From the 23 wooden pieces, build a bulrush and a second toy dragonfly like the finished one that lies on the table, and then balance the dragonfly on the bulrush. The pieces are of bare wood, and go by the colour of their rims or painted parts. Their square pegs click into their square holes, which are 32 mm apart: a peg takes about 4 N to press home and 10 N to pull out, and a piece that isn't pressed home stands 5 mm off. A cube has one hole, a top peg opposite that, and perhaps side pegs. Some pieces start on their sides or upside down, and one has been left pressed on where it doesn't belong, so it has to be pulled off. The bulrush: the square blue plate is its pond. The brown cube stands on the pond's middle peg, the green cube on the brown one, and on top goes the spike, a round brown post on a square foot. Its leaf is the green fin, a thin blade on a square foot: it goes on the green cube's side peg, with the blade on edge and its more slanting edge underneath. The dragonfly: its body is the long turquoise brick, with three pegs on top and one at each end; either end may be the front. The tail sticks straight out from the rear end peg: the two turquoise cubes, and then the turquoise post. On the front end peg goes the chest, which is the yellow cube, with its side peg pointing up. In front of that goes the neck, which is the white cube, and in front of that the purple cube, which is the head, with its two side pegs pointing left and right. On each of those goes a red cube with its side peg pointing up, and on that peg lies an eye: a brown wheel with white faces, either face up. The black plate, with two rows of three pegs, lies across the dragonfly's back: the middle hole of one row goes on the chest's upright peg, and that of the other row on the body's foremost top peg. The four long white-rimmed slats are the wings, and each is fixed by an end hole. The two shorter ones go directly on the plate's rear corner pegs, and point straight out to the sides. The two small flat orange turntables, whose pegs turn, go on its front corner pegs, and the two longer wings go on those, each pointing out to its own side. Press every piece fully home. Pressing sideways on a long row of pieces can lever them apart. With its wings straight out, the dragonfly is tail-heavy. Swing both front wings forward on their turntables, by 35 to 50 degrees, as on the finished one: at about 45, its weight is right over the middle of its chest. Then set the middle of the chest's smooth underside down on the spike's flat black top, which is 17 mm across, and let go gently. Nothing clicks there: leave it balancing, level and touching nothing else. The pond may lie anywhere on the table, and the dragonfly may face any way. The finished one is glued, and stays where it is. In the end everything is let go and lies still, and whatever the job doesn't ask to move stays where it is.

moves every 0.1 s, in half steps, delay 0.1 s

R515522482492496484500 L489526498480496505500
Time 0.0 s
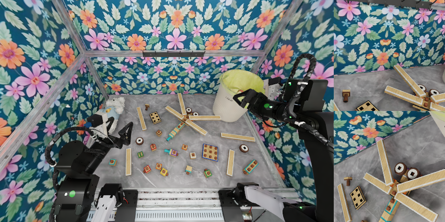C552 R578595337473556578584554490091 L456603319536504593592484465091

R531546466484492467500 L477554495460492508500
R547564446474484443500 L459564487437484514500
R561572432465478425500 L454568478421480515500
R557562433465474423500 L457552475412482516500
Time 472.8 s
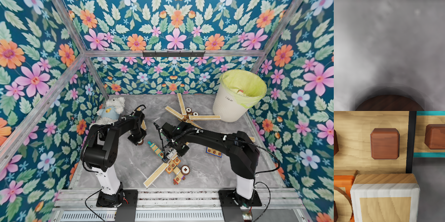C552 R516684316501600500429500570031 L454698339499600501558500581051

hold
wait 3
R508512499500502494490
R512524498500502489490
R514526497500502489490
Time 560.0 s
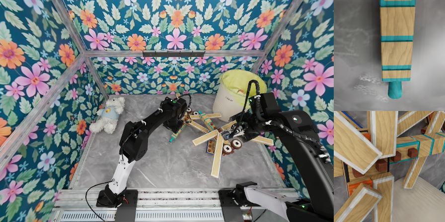C552 R579628325491589545458456579070 L512677348505600502579497439051

L499538490494498513500
L490530491495498510500
L491518493496498508500
L494512494498498507500
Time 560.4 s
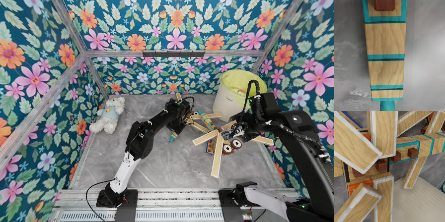C552 R579628325491589545458456579070 L514682348502600499579498439051

L496508495500498506500
L496508495500498506500
L494508496
L494508496
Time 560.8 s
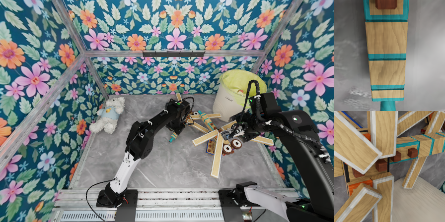C552 R579628325491589545458456579070 L513682348502600499580498439051

L494508496
L495506498
L497506497
L499504496
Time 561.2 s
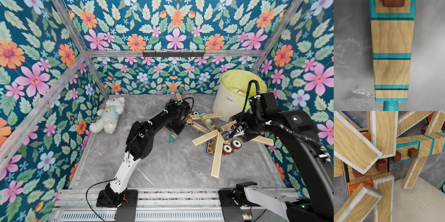C552 R579628325491589545458456579070 L513682348500600500580500440051

L499504496
L501502497
L501502497
hold
hold
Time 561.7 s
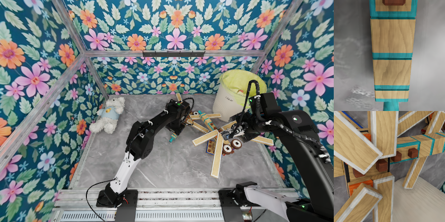C552 R579628325491589545458456579070 L512683347499600499580500440051

hold
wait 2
L505526509503500497500
L512554515504502494500
L506570511
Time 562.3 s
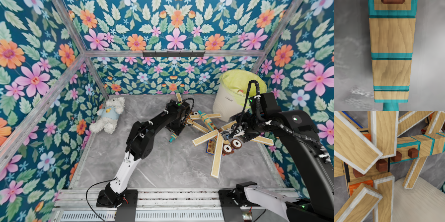C552 R579628325491589545458456579070 L512685347499600499580500440051

L503568509501502497500
L501548510
L503530514
L496516514
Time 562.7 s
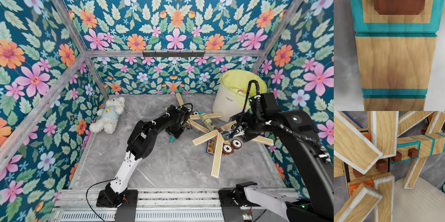C552 R579628325491589544458456579070 L512695347498600497580500440051

L495506517
L490502518
L481500519
L475500519
